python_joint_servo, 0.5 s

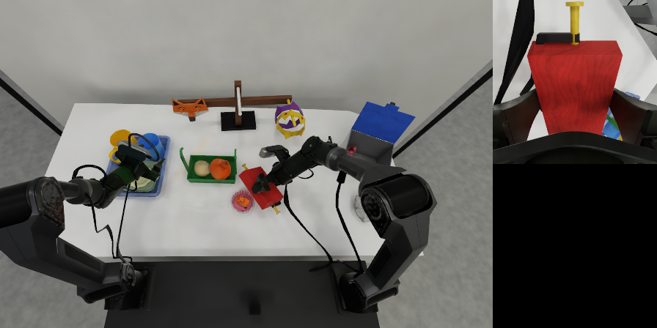R joints 13 114 -64 46 52 -43, 291 -64 131, -14 55 -83, -46 70 54, 85. L joints 17 102 -30 48 -43 3, 379 312 161, 82 -26 -51, 45 84 29, 77. Camera -4 5 859, 46 -1 -89, 2 -100 2
right.servo_j([0.230, 1.988, -1.123, 0.804, 0.909, -0.752])
right.gripper.move(0.085)
left.servo_j([0.292, 1.780, -0.522, 0.840, -0.755, 0.044])
left.gripper.move(0.077)

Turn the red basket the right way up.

right.servo_j([0.268, 1.835, -0.922, 1.251, 0.991, -0.170])
right.gripper.move(0.045)
left.servo_j([0.047, 1.637, -0.509, 1.086, -0.918, 0.113])
left.gripper.move(0.055)
